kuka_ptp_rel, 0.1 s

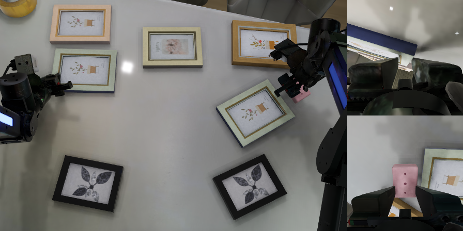R joints -12 164 136 -51 3 -43, 548 -361 57, 17 -8 -98, -53 83 -16, 35. L joints 4 159 80 45 13 -13, 560 288 20, 82 -11 -57, -7 95 -29, 21. Camera 153 -13 846, 35 -3 -94, 2 -100 4

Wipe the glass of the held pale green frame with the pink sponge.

R: PTP_REL {A1 0.02, A2 0.04, A3 0.15, A4 -0.02, A5 0.00, A6 0.04}
R: GRIP(23.9)
L: PTP_REL {A1 0.01, A2 0.03, A3 0.03, A4 0.00, A5 0.06, A6 -0.02}
L: GRIP(0.0)
